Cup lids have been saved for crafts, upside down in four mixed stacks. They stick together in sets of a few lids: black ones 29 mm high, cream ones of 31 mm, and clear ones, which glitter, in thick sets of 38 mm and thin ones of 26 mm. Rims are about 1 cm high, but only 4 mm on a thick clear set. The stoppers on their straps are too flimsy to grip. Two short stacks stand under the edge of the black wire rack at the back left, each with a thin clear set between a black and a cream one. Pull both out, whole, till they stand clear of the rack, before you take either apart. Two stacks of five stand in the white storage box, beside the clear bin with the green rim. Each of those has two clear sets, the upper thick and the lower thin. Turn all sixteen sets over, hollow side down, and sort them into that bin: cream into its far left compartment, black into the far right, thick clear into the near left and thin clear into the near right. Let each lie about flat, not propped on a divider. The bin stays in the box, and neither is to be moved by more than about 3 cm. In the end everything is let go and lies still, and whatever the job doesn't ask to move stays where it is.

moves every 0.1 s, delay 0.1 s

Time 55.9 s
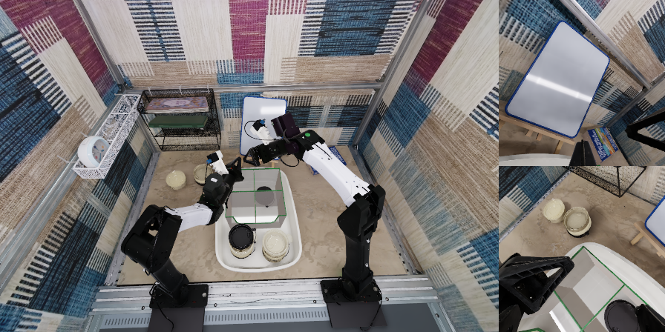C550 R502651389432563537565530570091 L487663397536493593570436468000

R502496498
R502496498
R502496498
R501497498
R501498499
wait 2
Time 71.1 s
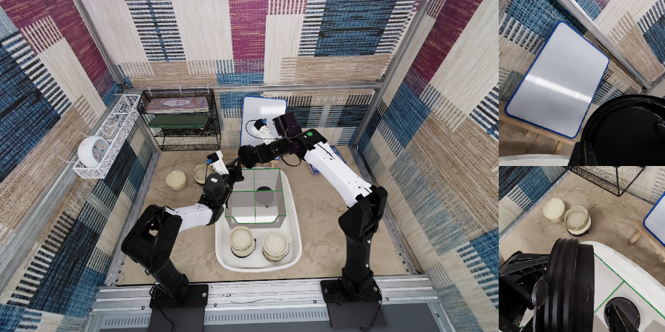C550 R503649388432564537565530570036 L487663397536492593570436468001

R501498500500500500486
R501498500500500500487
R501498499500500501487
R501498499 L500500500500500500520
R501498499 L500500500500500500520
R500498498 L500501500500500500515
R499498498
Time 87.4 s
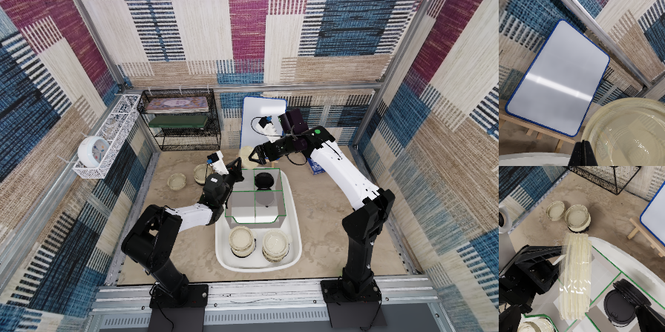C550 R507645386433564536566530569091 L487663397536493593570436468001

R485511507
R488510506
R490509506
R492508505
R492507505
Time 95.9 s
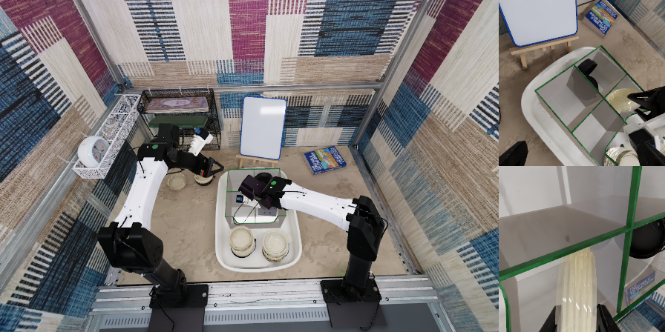C550 R518688358505585552509448585024 L465651380567563540569468436092

R493536508498496502490
R496535507497496501490
R496535506497496500490
R496533507497496500490
R496524505498497500490
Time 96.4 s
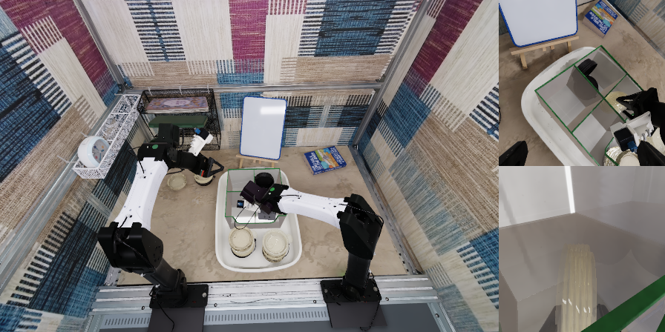C550 R517700360502586551507449586024 L465651380567563540569468436092

R498518504498498500490
R499510503
R500508502
R501508501498498499490
R502508501497498499490
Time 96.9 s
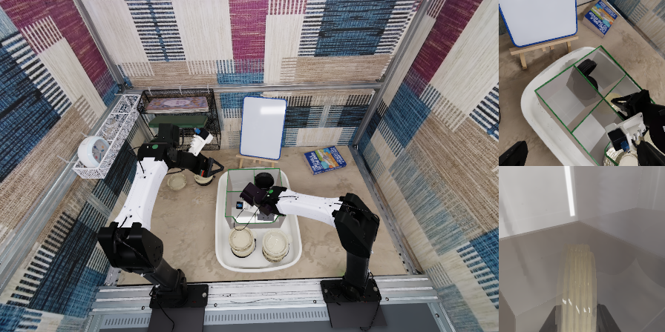C550 R516702361501586551507449586024 L465651380567563540569468435092

R502508500498499498490
R502506500
R501504499499499499514
R501501499499500500512
R501501499499500500510
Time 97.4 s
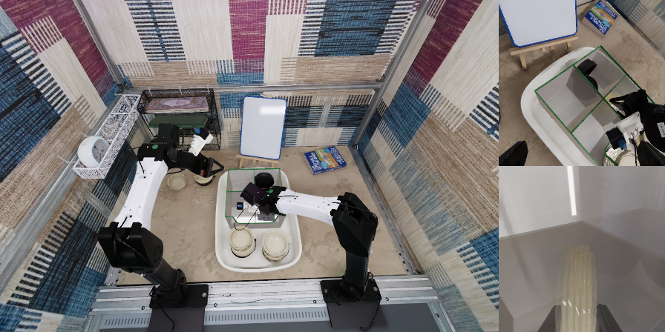C550 R516704361501587550505450587031 L465651380567563540569468435092

hold
hold
hold
R500489494
R500478488
R499462480
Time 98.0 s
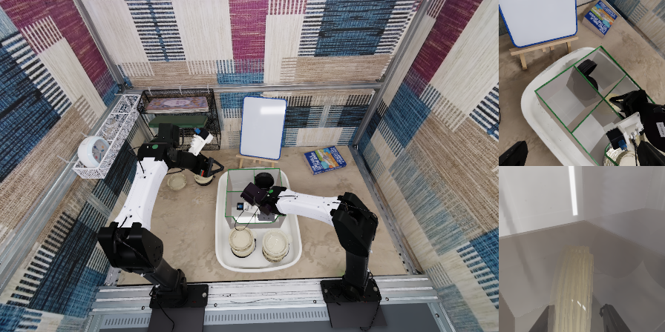C550 R517705360502587549505451587035 L465651380567563540569468435092

R497445476
R497437495502500503465
R501437516502500503465
R506452533501500501484
R510469538499498499500
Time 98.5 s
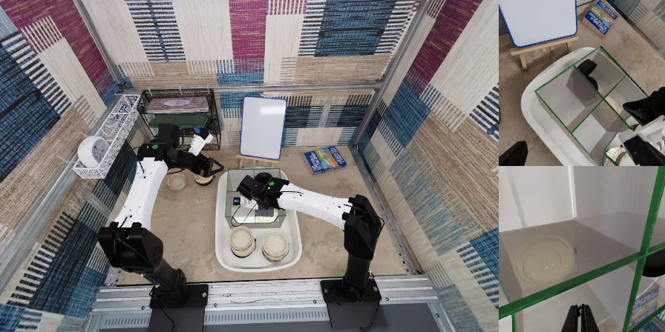C550 R514685362498586550507450586000 L465651380567563540569468435092

R508487530497496497500
R504496528496495496500
R500493531496494498500
R499490531498495500500
R500492532498495500500
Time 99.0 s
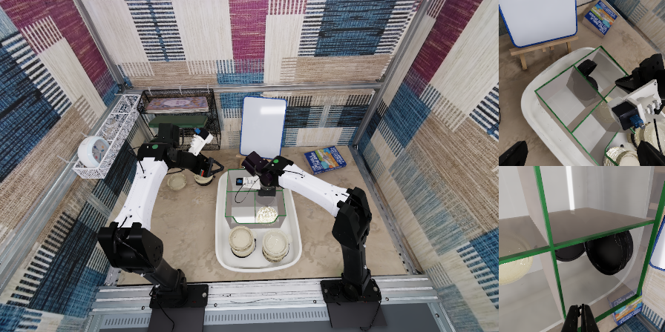C550 R516682378499588548505452588000 L465651380567563540569468435092

R500496527498495500500
R498497525498495500500
R499499520498496499500
R499497512498497499500
R499498508499497500500
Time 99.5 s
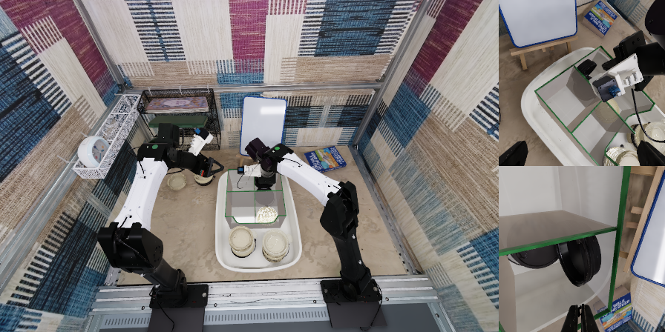C550 R517682388498588547503453588000 L465651380567563540569468435092

R499499506
R499500508
R498500510
R498500509
R498499508
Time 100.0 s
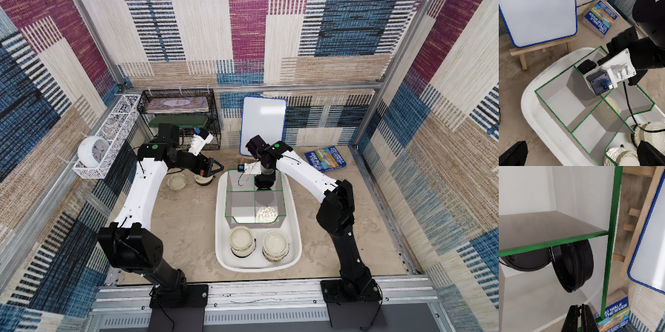C550 R517683392498589546501454589000 L465651380567563540569468435092

R498499508
R498498507
R498497504
R499497501
R498496500
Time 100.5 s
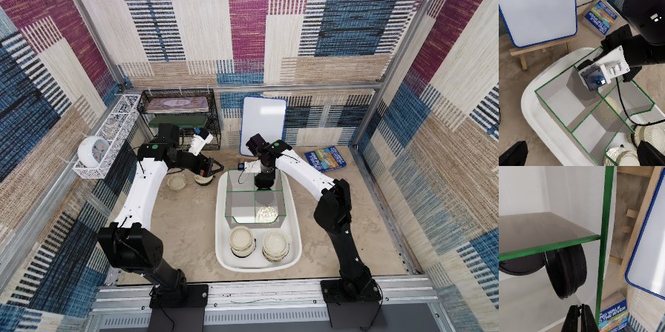C550 R517684394498589546501454589000 L465651380567563540569468435092

R498496500
R498496500
R498496500
R499498499
hold
hold
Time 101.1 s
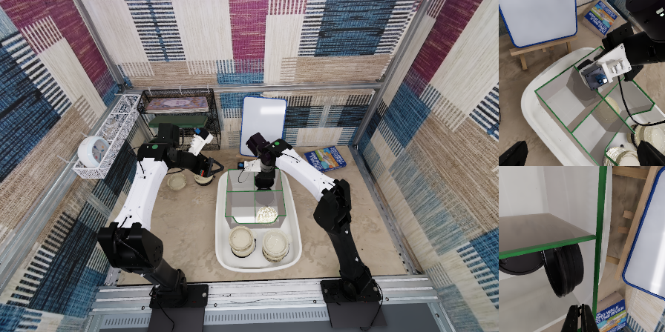C550 R517683394497589546501454589000 L465651380567563540569468435092

hold
R500505503
R500509506
R499513508
R500516510
R499516511
R500517510
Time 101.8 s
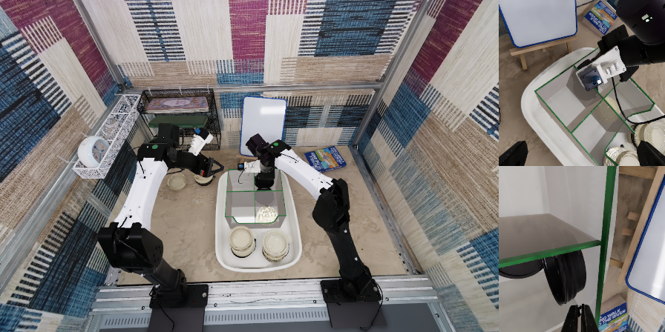C550 R517686395497589545500455589000 L465651380567563540569468435092

R499518508
R499519507
R498513506
R498507506
R500506503
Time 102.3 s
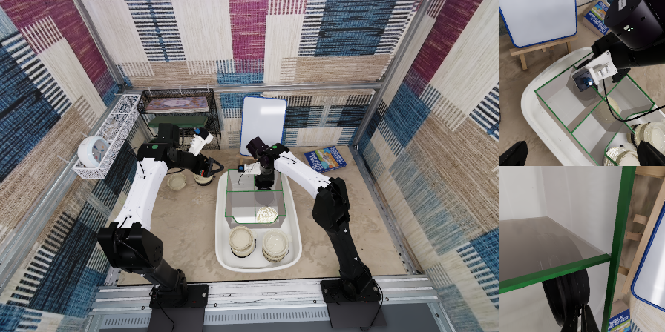C550 R516691397497589545500455589000 L465651380567563540569468435092

R501506503
R501506496
R501506489
R502506482
R503505477
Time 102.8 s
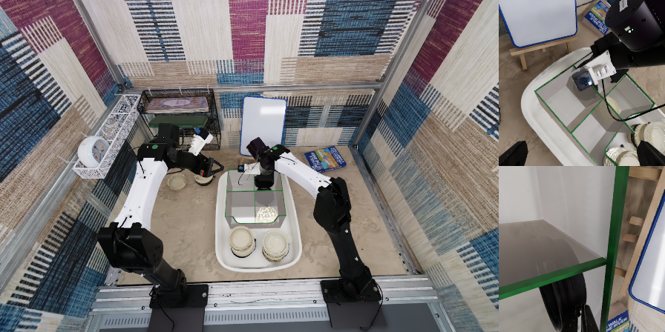C550 R516691398495587548501452587000 L465651380567563540569468435092

R502505473497500498500
R502506470496500498500
R502507468495501498500
R502507467495501498500
R502508468495501498500
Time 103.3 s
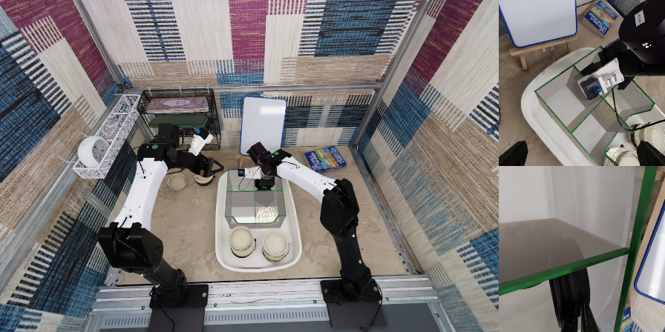C550 R516691392495587549501451587000 L465651380567563540569468435092

R503507469496501498500
R504507477496502499500
R504505485497502499500
R504502492
R504502493
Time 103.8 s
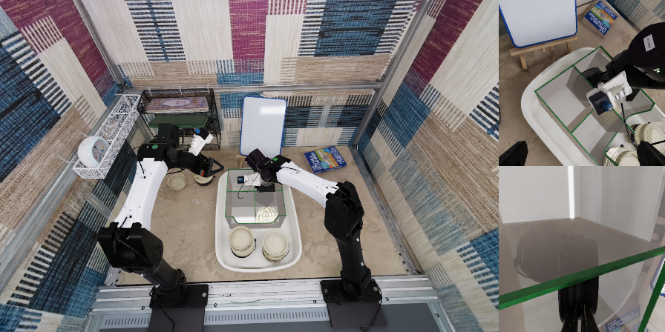C550 R516692384496588546499453589000 L465651380567563540569468435092

R506490492
R507479492
R507467491
R506455494
R503462496502501502500
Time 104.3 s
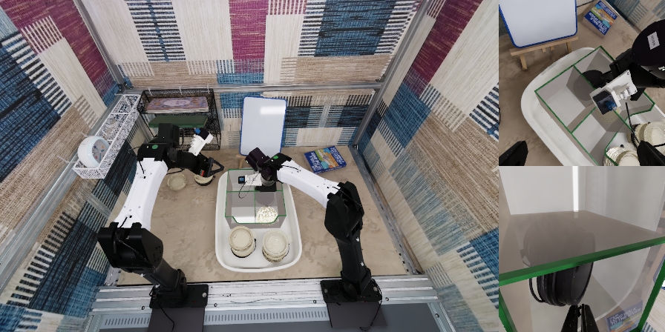C550 R517689383498590544499456590000 L465651380567563540569468435092

R503475496
R504487495
R502487497
R501486499502501502500
R500485499503501502500
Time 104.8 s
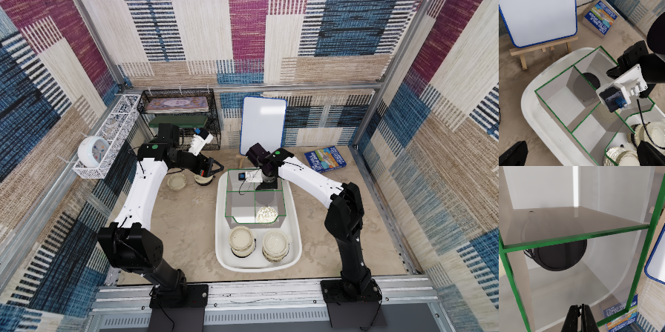C550 R518684382499590543499457590000 L465651380567563540569468435092

R500485500503501503500
R499486500503501503500
R498488500502500502500
R498493501
hold
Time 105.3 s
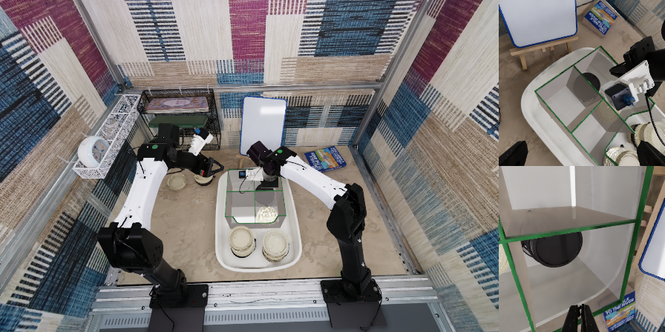C550 R518680382497589545501455589000 L465651380567563540569468435092

R500504499
R500505499
R499505499
R500504499
R500504499
R500504500
R500504500
R500504500
R500504500
R502492498497503506500 L502497488499495505460
R504480496495507513500 L504494475497489510460
R507472496494509517500 L505495463497485513460
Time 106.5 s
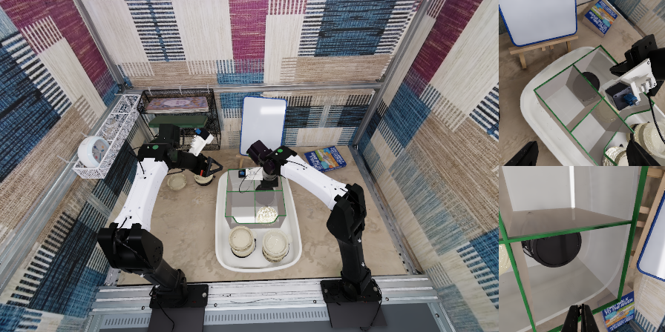C550 R518680381496590544501456590000 L466651378566564540570468436064

R509465498495511519500 L502497458496483515473
R511462498496511519500 L497505459495481515482
R511463497496510519500 L495514463493480515495
R511467495496509519500 L494521465492479515500
R511469496496509518500 L493522465493479515500
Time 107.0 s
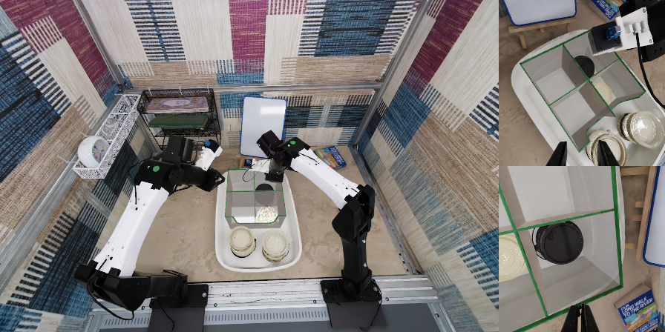C550 R521671381483591538521466592000 L472648357549574546582479447027

R508475497497507515500 L490517477496482512500
R508477496496507514540 L489519478497482512500
R509478496496507515540 L490522478497481512500
R511475497496508517540 L494527471497482513500
R510475497498507515540 L492520480498484510500
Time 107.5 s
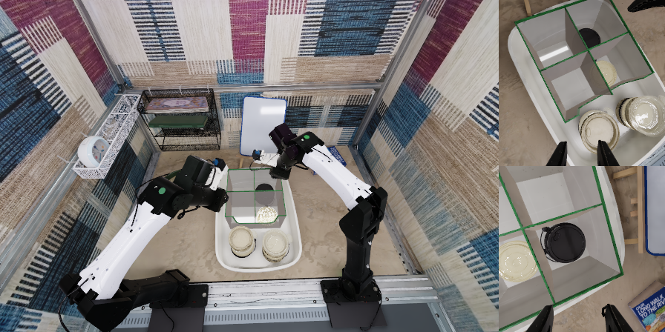C550 R525666380474590535533474591042 L475654344536581546589485456027

R510477496497507515540 L489523485500483510500
R509480496496506515528 L489527487501483510500
R511481497495507516512 L493534482500484511500
R510483497496506514505 L492525489501486508500
R509482496496506514500 L491526496502486507500
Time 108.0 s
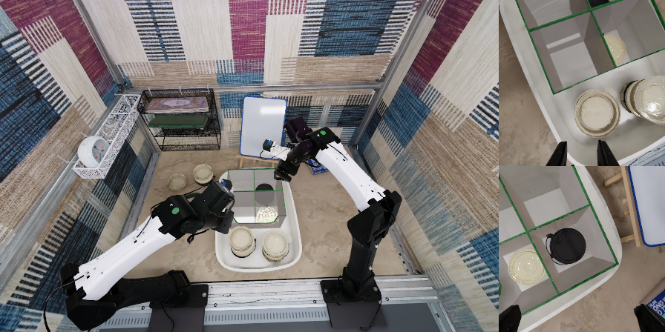C550 R530659380462586534546486588091 L477666331522586545594494466027

R509481495496506516500 L491531498503487506500
R512480496496507517500 L494538497504489506500
R509482497497506514500 L497527500504491504500
R508479499498506516500 L497524506505492502500
R507480499498506516500 L498521511506493501500
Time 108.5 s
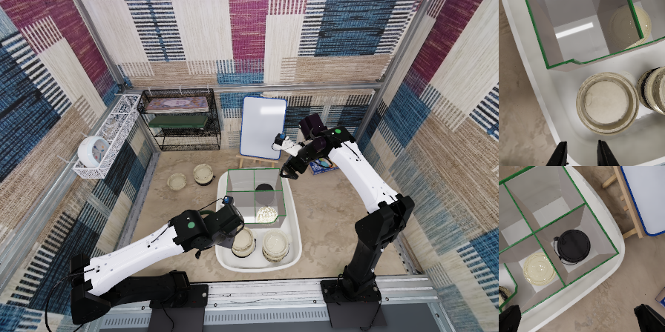C550 R534655379453583531554498584091 L476679326514588545596498474027

R509480499498507517500 L498525510506494502500
R507480500500506515500 L499519509505495502500
R506479500500506516500 L500508510506496501500
R506479501499506516500 L499501510505497501500
R508480502499506516500 L497499509505497502500
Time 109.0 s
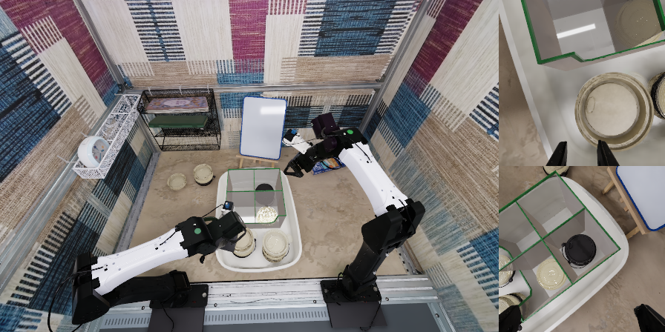C550 R538652378445578532560510579091 L476687327513588546597498476027

R507481502500505515500 L495499507504497503500
R503484501501503511500 L494500507504497504500
R502485500501503512500 L494500507504497504500
R503485501501504513500 L494500505503498503500
R507486501500506515500 L496501503502498503500
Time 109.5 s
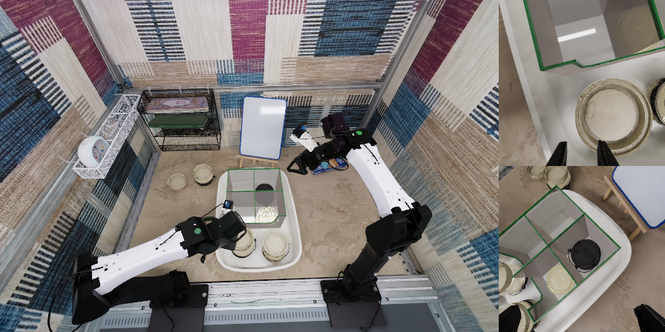C550 R541650378439572532564521574091 L476686328512587548597499478027

R507484502500506515500 L497502502
R503484503502504512500 L498501501
R499484503503502509500
R498486503504500506500
R499488502504500505500
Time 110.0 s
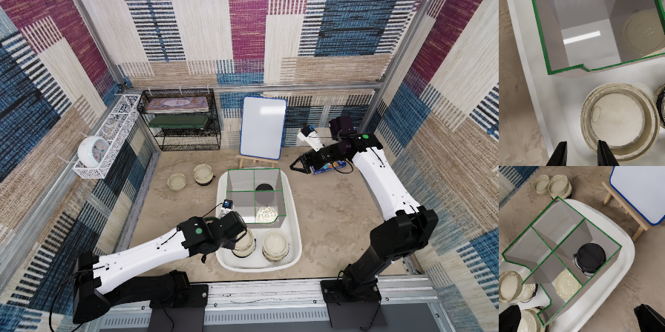C550 R543649378433567534566531569091 L475687329510586550598501479027

R499489502504500504500
R500489502504500504500
R500490502504500503500
R501494501503500502500
R500498500
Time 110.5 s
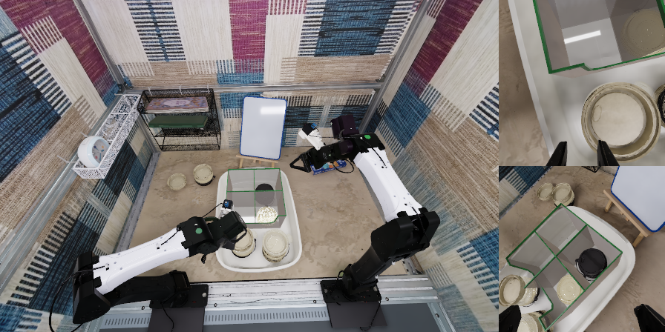C550 R543646378431563536564531570091 L475687329509586550598502479027

hold
hold
hold
hold
L502510504
L502520508
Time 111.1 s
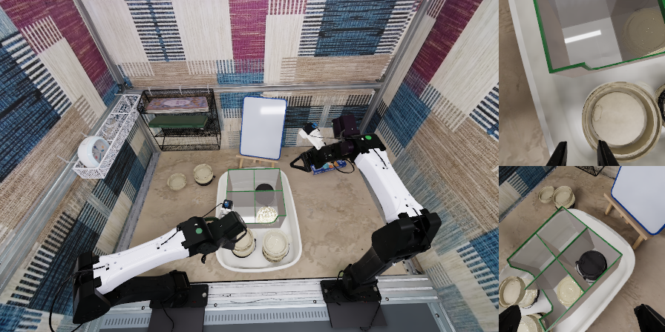C550 R543646378431562536564531570091 L475687329509586550598502479027

L503531511
L504534513
L508528513501502497500
L510521513502503496500
L510511510502503495500
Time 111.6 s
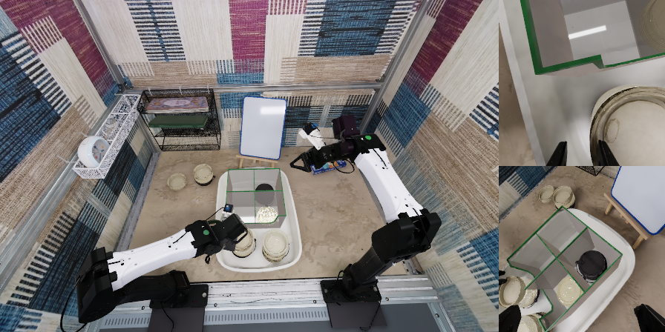C550 R543646378431562536564531570091 L473699331506587548598504481026

L509505507501503496500
L505505502500503498500
L503505500
L501505499
L501505499
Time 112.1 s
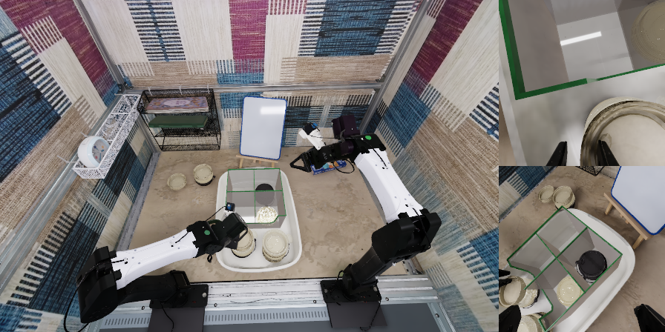C550 R543646378431562536564531570091 L476699334510585551598501480026

L500505498
L499505498
L499504497498501501474
L498504497498500501474
L496505496498500502490
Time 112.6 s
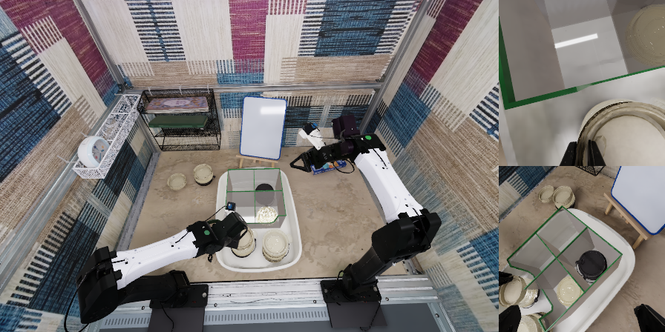C550 R543646378431562536564531570091 L477700334513585551598499478001

L495504497498500503500
L495504497498500503500
L496503497498500503500
R501496500 L496500498
R501493500 L497497499
R501488499 L497491499
R500483500 L498486499
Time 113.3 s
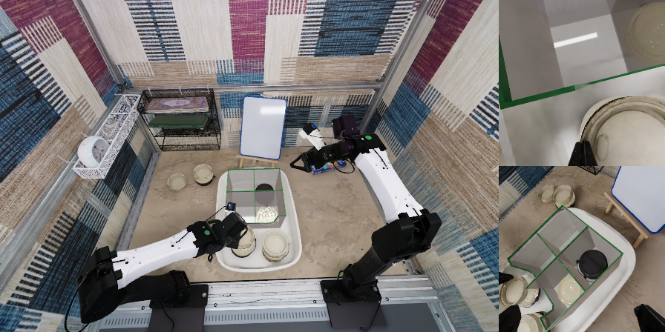C550 R543645378431563536564531570091 L477700334512586550598499478001

R496482501 L498478500
R493485501 L501471502
R487490502497501499500 L504459509505499495500
R483493502496501499500 L509447516509498490500
R486496502496501499500 L510452518510498489500
